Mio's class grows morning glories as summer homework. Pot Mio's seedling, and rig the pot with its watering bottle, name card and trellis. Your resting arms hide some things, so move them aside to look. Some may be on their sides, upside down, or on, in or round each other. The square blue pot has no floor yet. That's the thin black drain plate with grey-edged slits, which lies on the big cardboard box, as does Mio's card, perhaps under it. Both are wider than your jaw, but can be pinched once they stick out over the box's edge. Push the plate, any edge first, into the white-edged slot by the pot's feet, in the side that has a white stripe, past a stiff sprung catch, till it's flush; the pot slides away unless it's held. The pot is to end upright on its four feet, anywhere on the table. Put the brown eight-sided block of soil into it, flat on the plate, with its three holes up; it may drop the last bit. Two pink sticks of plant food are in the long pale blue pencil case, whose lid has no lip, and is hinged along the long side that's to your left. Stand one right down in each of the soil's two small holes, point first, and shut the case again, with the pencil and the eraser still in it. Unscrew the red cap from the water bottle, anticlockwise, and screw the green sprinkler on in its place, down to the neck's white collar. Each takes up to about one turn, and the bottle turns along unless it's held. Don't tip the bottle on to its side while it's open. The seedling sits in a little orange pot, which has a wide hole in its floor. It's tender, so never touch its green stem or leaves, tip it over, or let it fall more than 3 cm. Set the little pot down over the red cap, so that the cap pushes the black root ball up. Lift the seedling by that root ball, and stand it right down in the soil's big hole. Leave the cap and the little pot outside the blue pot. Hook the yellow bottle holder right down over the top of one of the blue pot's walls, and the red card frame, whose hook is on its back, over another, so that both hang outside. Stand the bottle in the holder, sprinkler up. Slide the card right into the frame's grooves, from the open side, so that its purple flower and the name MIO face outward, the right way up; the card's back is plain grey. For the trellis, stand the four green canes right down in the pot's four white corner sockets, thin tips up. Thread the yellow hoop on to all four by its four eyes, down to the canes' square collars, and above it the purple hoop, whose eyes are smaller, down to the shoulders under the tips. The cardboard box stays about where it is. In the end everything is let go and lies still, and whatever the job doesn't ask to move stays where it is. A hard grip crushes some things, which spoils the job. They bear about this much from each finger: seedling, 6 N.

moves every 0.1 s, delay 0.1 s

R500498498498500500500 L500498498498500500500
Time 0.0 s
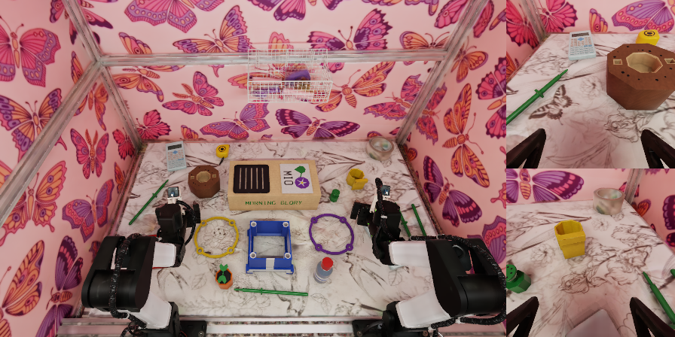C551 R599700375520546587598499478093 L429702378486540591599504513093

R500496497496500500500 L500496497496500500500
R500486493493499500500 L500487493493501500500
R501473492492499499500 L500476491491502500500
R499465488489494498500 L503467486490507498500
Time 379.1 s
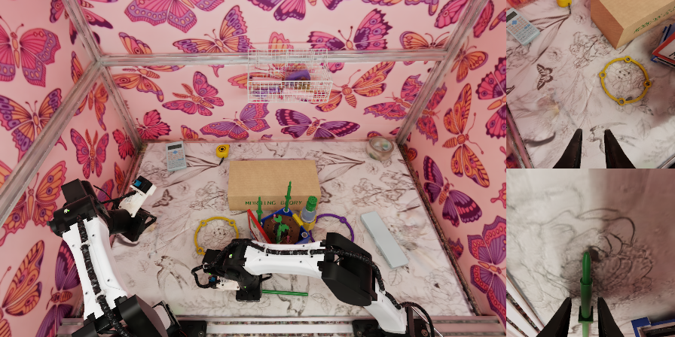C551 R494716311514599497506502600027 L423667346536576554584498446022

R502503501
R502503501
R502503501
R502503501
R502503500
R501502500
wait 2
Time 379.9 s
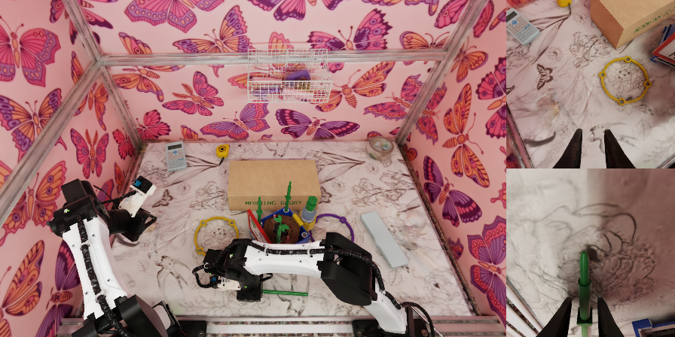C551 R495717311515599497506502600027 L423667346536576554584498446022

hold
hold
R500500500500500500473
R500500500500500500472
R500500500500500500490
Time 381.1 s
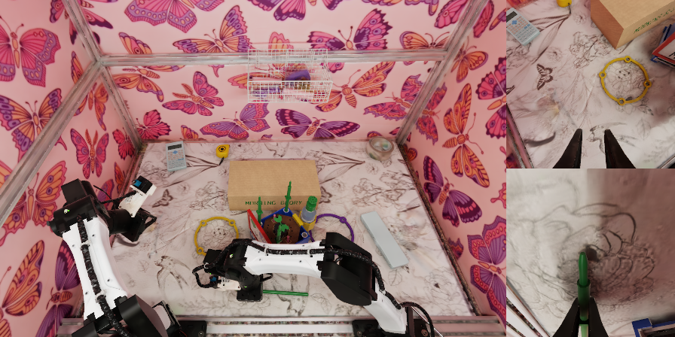C551 R496717311516599497507502600009 L423667346536576554584498446022

R504434505503504512491
R502421508504505518491
R504418509505506519491
R508423508504506517491
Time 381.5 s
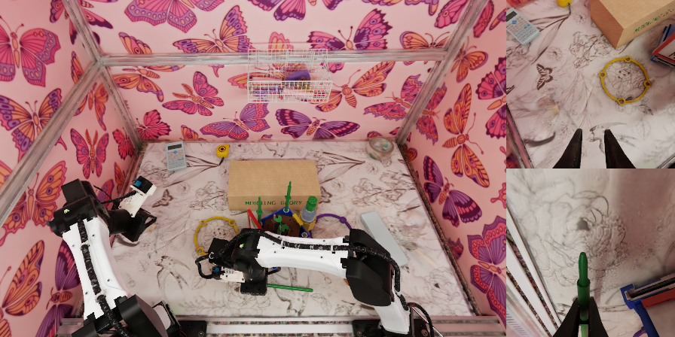C551 R497701313507600500510499599009 L423667346536576554584498446022

R511429506504506515491
R510430505504505516491
R509426505504505518491
R508424506504505519491
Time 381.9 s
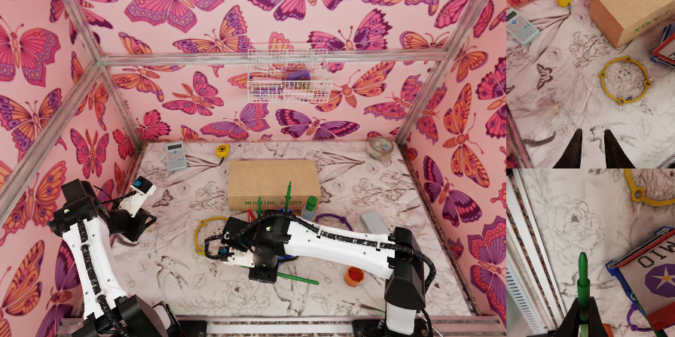C551 R501682316493600504517497599009 L423667346536576554584498446022

R507423508505506521491
R507425508505507523491
R506427516508509532491
R505426523511512541491
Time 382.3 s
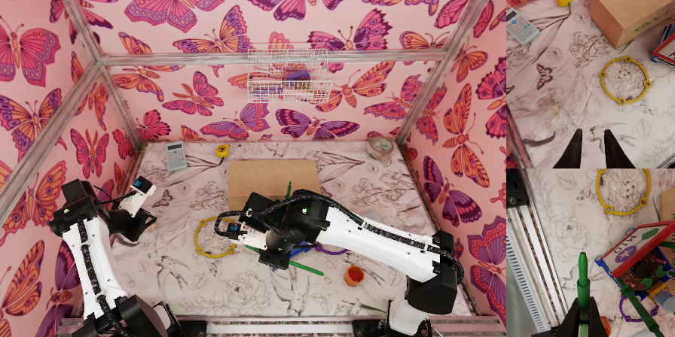C551 R504665319480597510523494597009 L423667346536576554584498446022

R509434531515514547491
R509440535517515551491
R511451537520515551491
R512453539523514551491
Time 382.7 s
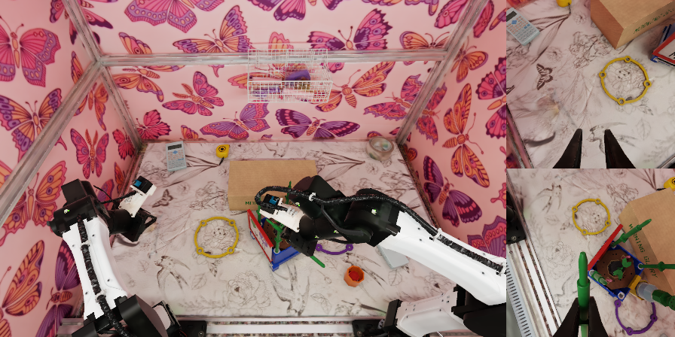C551 R516651328450581530543494590009 L423667346536576554584498446022

R515453538527513550491
R517448538530512550491
R518447534532511547491
R520446531534509543491
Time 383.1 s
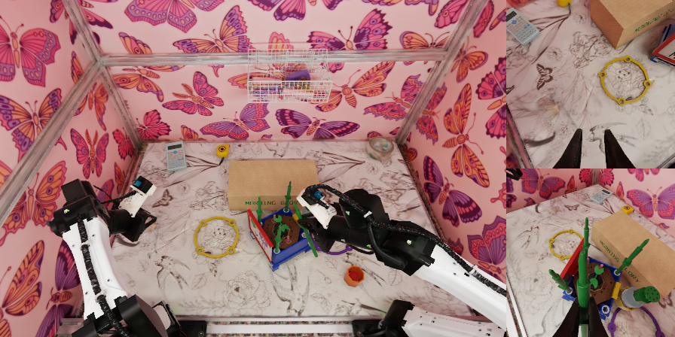C551 R529653338435554554562497578009 L423667346536576554584498446022

R515452523530506534491
R512458517526504527491
R503467508519501519491
R500477502513500513491
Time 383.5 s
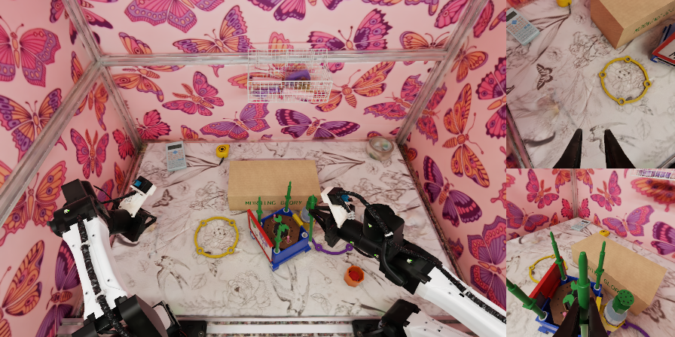C551 R537656346433529569572499570009 L423667346536576554584498446022

R497475499510498509491
R497472499510498508491
R497468499510498509491
R497468499510498508491
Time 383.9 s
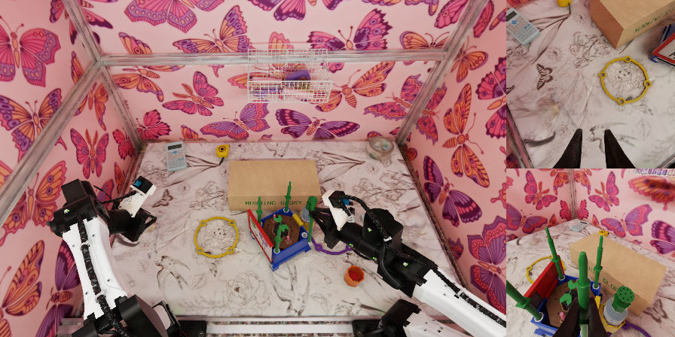C551 R537658346433528569572500569009 L423667346536576554584498446022

R497468499510498508491
R497468499510498508491
R497468499510498508491
R497468499510498508491
R497469499510499508491
R498472501509499507491
R498475502508500507491
R498478502507500506491
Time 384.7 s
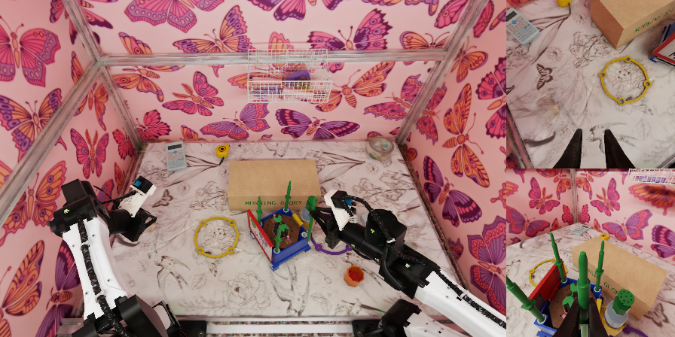C551 R537656345432525569571500570009 L423667346536576554584498446022

R498480502506500505491
R499484502505500504491
R500493501
R500503500
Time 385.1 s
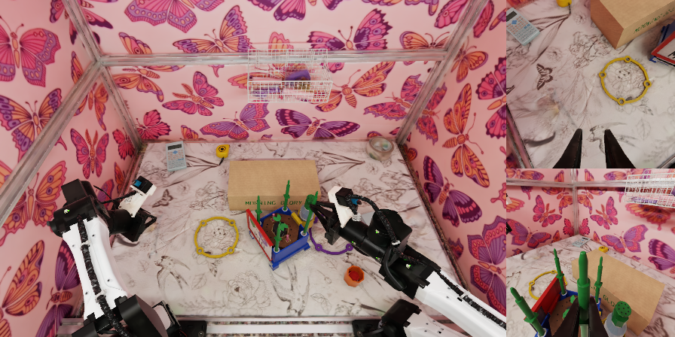C551 R537649346430514570571499570009 L423667346536576554584498446022

R500507499497500497491
R501508499497500497491
R501509499497500497491
R501510500497500497491
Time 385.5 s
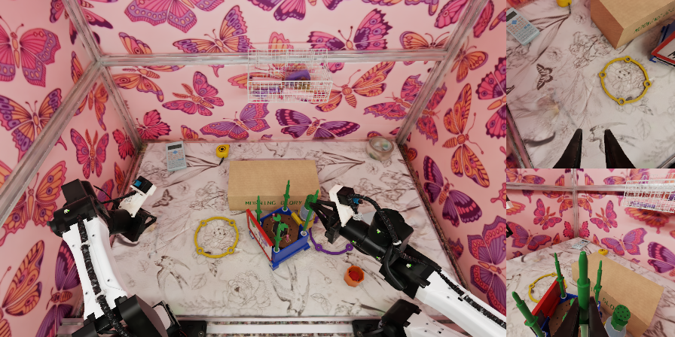C551 R537648346430514571571499570009 L423667346536576554584498446022

R500508500497500498491
R500505500
R500503500
hold
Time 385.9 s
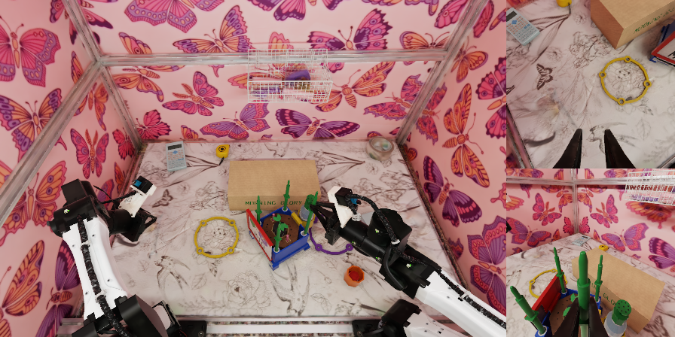C551 R537651346431517570571499570009 L423667346536576554584498446022

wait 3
R499499502
R498499504501500500491
R498500505
R498500505503500501491
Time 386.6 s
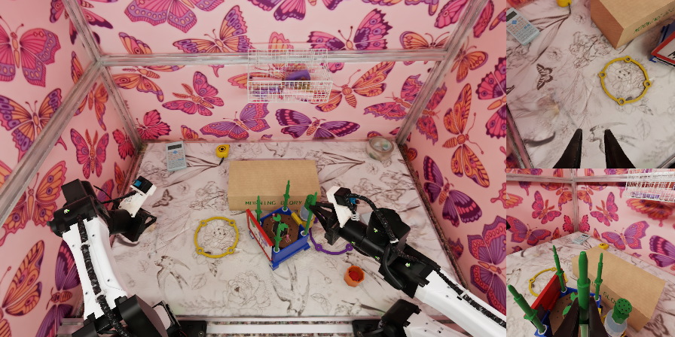C551 R537651346431518570571499570009 L423667346536576554584498446022

R499501504503500502491
R500502502502500501491
R500505501
R500507500
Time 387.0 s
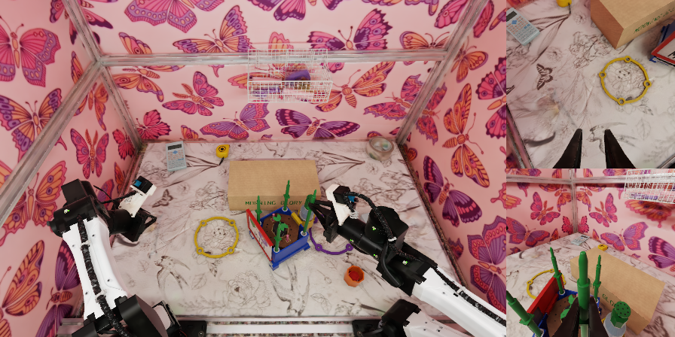C551 R536651348431517571572499570009 L423667346536576554584498446022

R500507499
R500507499
R500506499
R500506499
R500506499
R500504499
hold
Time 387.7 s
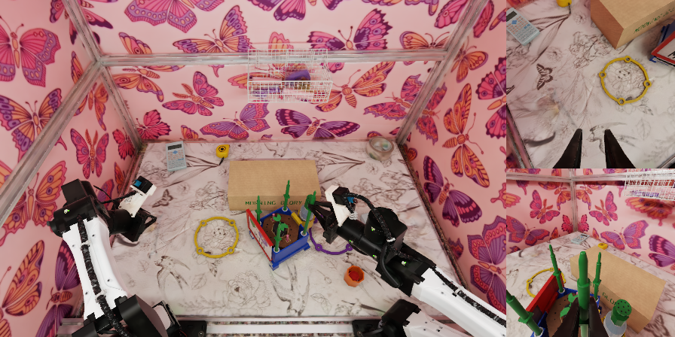C551 R536653348431518570572499570009 L423667346536576554584498446022

hold
hold
hold
hold
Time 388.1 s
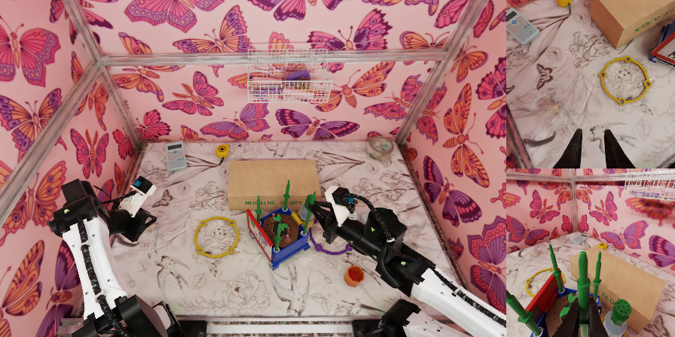C551 R536653348431518571571499570009 L423667346536576554584498446022

hold
R500502499501500501491
R499504499
R499507499501499501491
R499506500
R498511501502497501491
